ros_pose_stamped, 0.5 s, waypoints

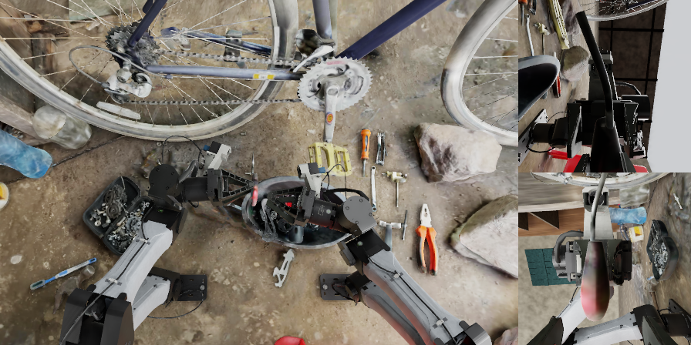R 201 -16 239, 27 96 -2, -4 -2 -100, 60. L 232 38 244, 6 -100 -1, 4 -1 100, 22. Camera 50 19 910, 31 -1 -95, -1 -100 1
right_pose: {position: {x: 0.2006, y: -0.0159, z: 0.2391}, orientation: {x: -0.707, y: 0.110, z: -0.085, w: 0.693}}
right_gripper: {position: 0.0601}
left_pose: {position: {x: 0.2316, y: 0.0378, z: 0.2442}, orientation: {x: 0.709, y: 0.034, z: 0.008, w: 0.704}}
left_gripper: {position: 0.0222}

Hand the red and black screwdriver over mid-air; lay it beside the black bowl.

right_pose: {position: {x: 0.2002, y: -0.0149, z: 0.2465}, orientation: {x: -0.704, y: 0.101, z: -0.087, w: 0.698}}
right_gripper: {position: 0.0612}
left_pose: {position: {x: 0.2316, y: 0.0378, z: 0.2443}, orientation: {x: 0.709, y: 0.033, z: 0.008, w: 0.704}}
left_gripper: {position: 0.0000}
